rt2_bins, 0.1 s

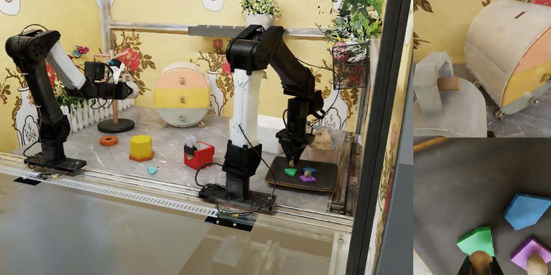R 230 -412 51, -1 0 -100, -23 -97 0, 17. L 385 258 179, 96 -20 -21, -19 -98 9, 9. Camera -887 -568 528, 87 34 -34, 37 -93 0

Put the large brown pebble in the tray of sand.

0 137 126 131 126 124 115 228 127 122 129 128 128 128 255
